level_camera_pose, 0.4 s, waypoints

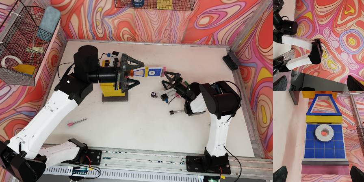R 155 764 501, -73 -1 69, 0 -100 -1, 91. L 6 491 339, 97 18 15, 15 -97 18, 91. Camera 853, 0 88 48, 100 0 0
R539691375427499569500400499091 L502623335597518515515403518091

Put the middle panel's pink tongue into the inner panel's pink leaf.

R539689375427498569500400498091
